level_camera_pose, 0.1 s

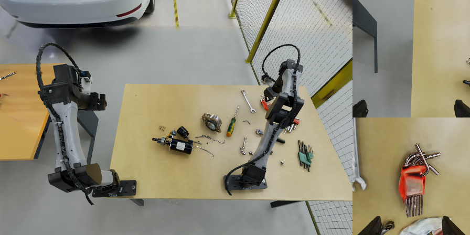R 553 862 654, 9 99 7, 90 -11 41, 65. L -335 638 446, -1 88 47, 100 0 3, 93. Camera 957, 1 86 52, 100 -1 0
R638716413509599507590489541065 L416659362499588547600500503093

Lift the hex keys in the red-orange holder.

R639717414509599507590489542065
